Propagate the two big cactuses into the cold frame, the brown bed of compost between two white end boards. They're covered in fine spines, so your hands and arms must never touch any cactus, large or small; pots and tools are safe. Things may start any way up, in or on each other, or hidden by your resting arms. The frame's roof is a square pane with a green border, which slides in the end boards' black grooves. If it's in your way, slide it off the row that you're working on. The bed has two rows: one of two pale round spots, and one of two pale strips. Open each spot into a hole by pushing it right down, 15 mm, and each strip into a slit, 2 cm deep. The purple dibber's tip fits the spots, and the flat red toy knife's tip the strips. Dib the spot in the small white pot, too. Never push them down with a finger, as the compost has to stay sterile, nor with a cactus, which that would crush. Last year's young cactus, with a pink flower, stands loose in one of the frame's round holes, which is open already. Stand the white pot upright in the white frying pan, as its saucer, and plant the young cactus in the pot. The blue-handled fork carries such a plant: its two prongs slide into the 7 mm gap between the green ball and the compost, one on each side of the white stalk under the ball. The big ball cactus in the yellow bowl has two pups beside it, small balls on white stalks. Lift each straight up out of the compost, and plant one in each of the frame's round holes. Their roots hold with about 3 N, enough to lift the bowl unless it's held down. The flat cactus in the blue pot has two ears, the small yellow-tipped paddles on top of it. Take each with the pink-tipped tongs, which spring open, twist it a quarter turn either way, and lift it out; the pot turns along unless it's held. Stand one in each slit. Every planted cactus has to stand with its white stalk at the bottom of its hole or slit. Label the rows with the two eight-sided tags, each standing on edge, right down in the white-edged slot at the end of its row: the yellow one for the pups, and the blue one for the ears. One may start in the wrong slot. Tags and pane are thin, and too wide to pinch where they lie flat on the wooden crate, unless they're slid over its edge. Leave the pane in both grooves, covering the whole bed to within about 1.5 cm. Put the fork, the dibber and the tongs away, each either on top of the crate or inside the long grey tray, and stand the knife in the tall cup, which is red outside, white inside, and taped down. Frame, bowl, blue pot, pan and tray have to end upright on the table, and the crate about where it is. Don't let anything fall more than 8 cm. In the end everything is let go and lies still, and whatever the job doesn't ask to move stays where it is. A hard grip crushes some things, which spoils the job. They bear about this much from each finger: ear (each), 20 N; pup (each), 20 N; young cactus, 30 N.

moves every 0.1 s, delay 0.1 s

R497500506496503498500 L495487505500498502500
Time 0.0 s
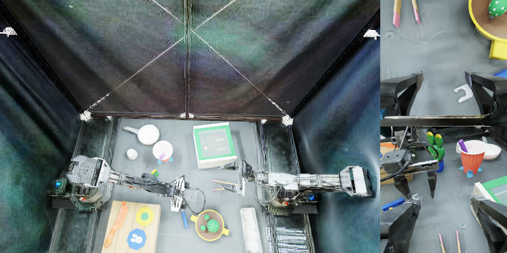C564 R533760312405530513516508598065 L502799295553585498515493599066

R494501511493506495500 L490473509499496503500
R493499511495505497500 L494473508499497501500
R492498512494505497492 L494467510500496500500
R491497513493506496492 L493461510500496500500
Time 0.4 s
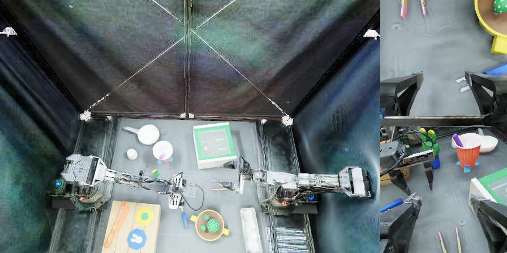C564 R532761314408535516522514596064 L498795298548588500511494599066

R489497517492507494495 L490454512499495500500
R492497512494505496500 L495463509499496499500
R491497512494506496494 L494463510499496499500
R490496513493507496494 L491461510499495500500
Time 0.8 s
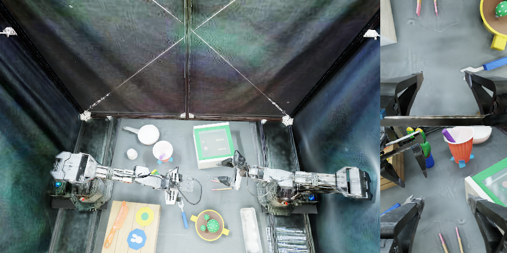C564 R530761319411542520531522593057 L493785302545590502506495600066

R489497516492508495500 L488455512499495499500
R492496513495506497500 L493464508499496499500
R492495512495507497494 L490465508499496499500
R491496513494508496494 L486463509498495499500
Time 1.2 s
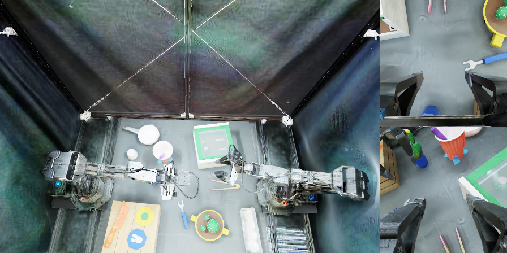C564 R528762323416549522540528587052 L488775306542591503500497600066

R489496515494509495500 L483459512498494499500
R492496511497505496500 L489468509499496499500
R492495512497506496495 L486470510499496500500
R491495514495508496495 L481469510498495500500
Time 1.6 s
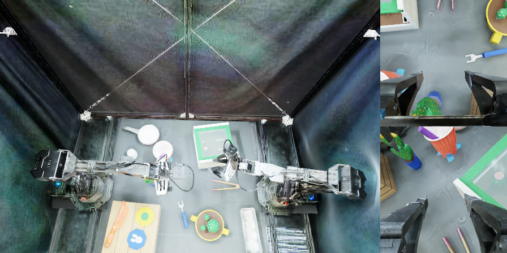C564 R525762326421556525550534580047 L481766309540592504494499600066

R489495515494509496500 L477466514498493500500
R492495511497506497500 L485473511499495500500
R492495511496507497494 L482478510498494501500
R491496512495509497494 L476479512497493502500
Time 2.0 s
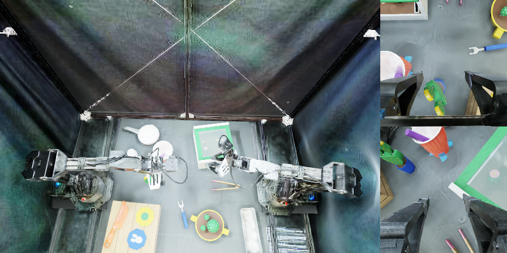C564 R523763330427563528559536572042 L473759313536593504487501599066

R490496514494510496500 L469477516496491503500
R492495511497507497500 L478483513497494503500
R493495511497508497494 L477490513497493504500
R491495512496510497494 L473493515496492506500
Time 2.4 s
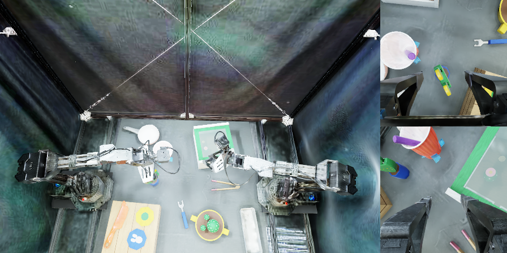C564 R521764333434568530568538563038 L465754318532595504478504597066

R489494512496510496500 L469493518495490507500
R488496512495512495494 L468501521494489510500
R487496513494514495495 L469507522493488512500
R489494509496510496500 L477507517494491509500
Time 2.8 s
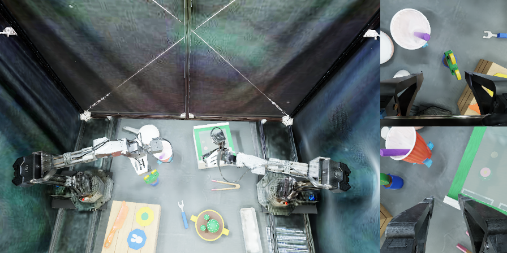C564 R518765338444576534580538547030 L453752325522598501464507593066

R488495509497510496494 L480512519493492510500
R487496510496514495494 L480518521492491513500
R490495506497510497500 L485515517494493510500
R489495507497510497494 L486517518493492510500
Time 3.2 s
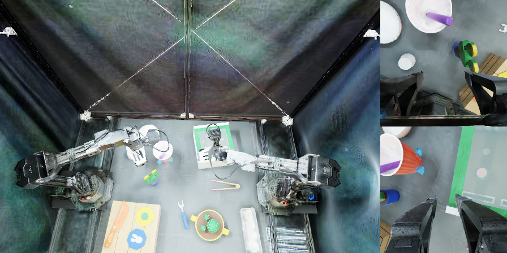C564 R515766342456582537589535530023 L445756332510599495451509587066

R487495508496513496495 L486522519491491512500
R490495506498510497500 L489517516493493509500
R490495506498511497494 L489518517492492510500
R488497507497514496494 L489523518491492512500
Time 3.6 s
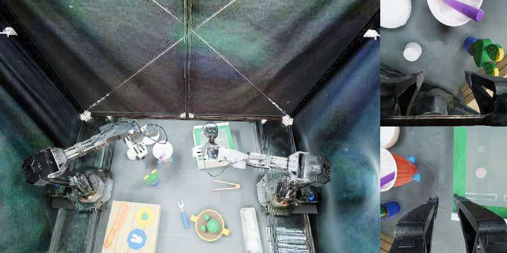C564 R512768344466586538594531513018 L440763338499599486440510580066

R490495505498510497500 L492517515493494509500
R489494506498511497495 L492518516493492509500
R489495507497514496500 L491523517492491511500
R491494505498510497500 L494517514494493508500
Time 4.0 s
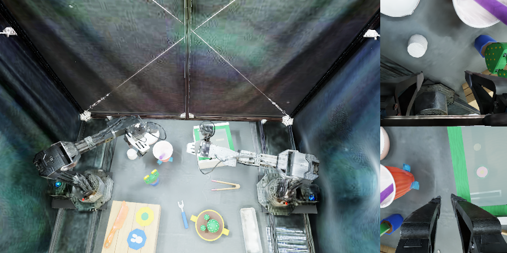C564 R509770347478590538597526496010 L436771343487596475432510572066

R491495505499511497500 L492519515494492509500
R490496506498515497500 L490523515492491511500
R492494505499511498500 L492519513494493509500
R492493505498512497500 L491519515494492509500
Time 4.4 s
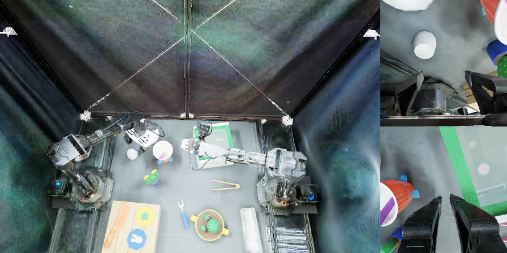C564 R506772349489592537596520478009 L432780348479591465423507564066

R490494507498515497500 L490523517492490510500
R493493506499512498500 L491518515494492508500
R493494507498513498500 L492516514495493507500
R492495509498516497500 L494515512495494507500
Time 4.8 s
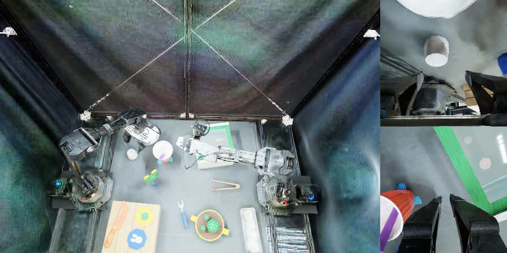C564 R504774350500594534592514463009 L428788352474585455416503555066

R496499512497520495500 L497511508496496505500
R499501514497521495500 L499503506499498503500
R503503513497517496500 L501498504
R506504511499513496500 L502497502
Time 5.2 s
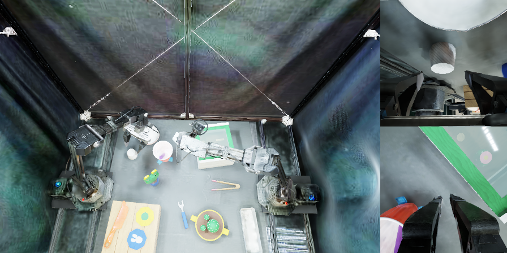C564 R502778353514595527582505442009 L427792354471581450414501550066

R505502509499510498500 L502497502
R504498506500506499500 L503497502
R503495505501503501500 L502498501
R502495504 L502498500
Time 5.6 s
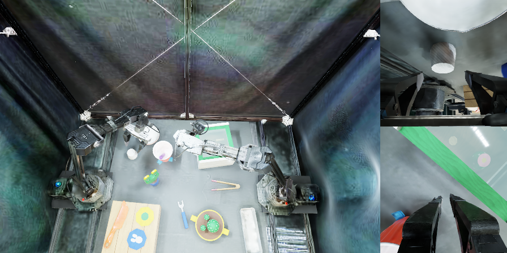C564 R504782355521595523575499434009 L427791355471581450414500550066

R503497503
R505498503
R505497503
R505495504
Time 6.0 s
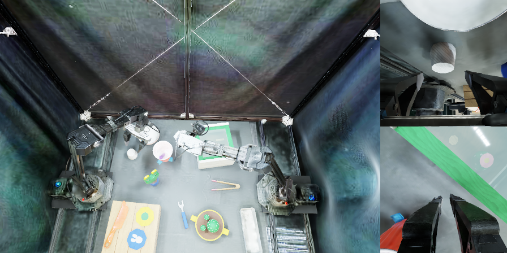C564 R504785355521595523575500434009 L427791355471582450414500550066

R504492504
R502489503
R502487503
R502487503
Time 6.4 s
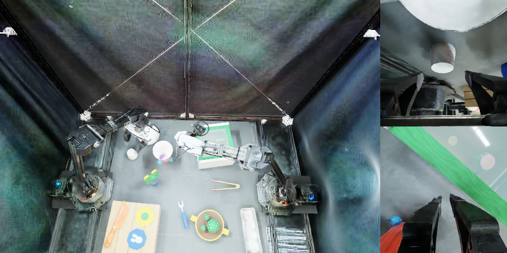C564 R505787356521595523575500434009 L427791355471582450414500551066

R502487503
R502487503
R501488502
R501490502
R501494501
R501497501
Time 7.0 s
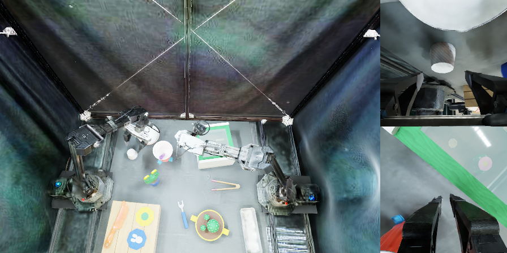C564 R505784356520595524575501433009 L427791355471582450414500551066

hold
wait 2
R504500500
R509500503
R511499503
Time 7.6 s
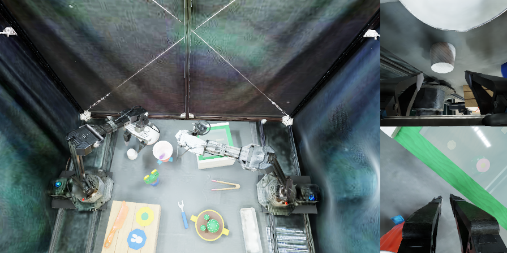C564 R506784356520595524574501433009 L427791355471582450414500551066

R513499504
R514500504
R516501505501500499500
R524501506
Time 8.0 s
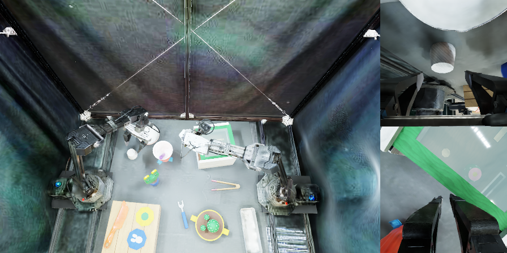C564 R510783357520595524574502433008 L427791355471582450414500551066

R531501506
R524502506
R522503506
R522503503
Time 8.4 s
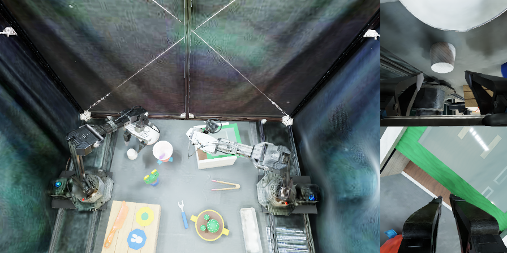C564 R518782359520595525573503432008 L427791355471582450414500551066

R523504504
R519504504
R515504503
R513505502
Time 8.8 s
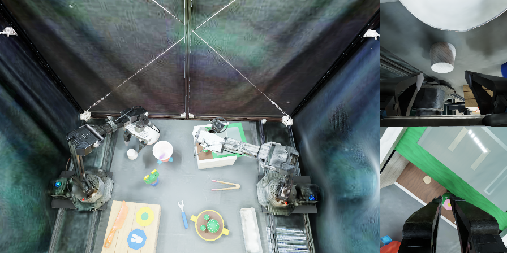C564 R525782360519595525573503432008 L427791355471582450414500551066

R512505502
R511505502
R511505502
R511505502
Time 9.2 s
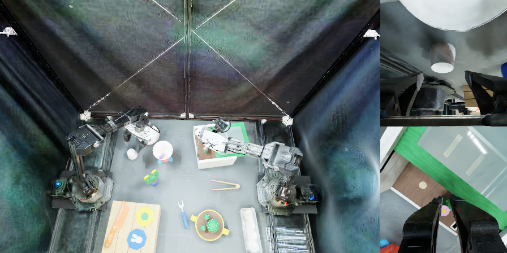C564 R529782360519595526574503432008 L427791355471582450414500551066

R510505502
R507505502
R504505502
R502505501
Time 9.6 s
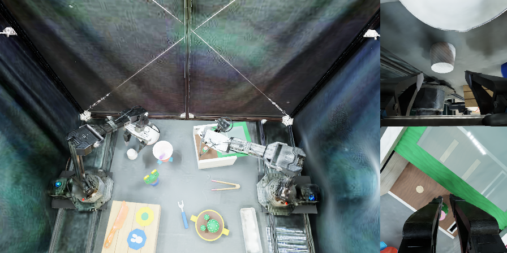C564 R531782360519595526574504432008 L427791355471582450414500551066

R502505501
R502505501
R502505500
R502505500
R501504500
